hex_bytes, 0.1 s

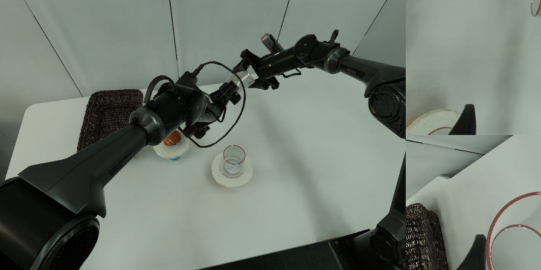R 133 522 584, -60 71 37, 72 68 -13, 71. L 41 466 387, 36 76 54, 69 -60 40, 91. Camera 711, 0 83 56, 100 0 0

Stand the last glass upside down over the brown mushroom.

7997C97E38477A78BD6DA8518227FA7A97E077712C
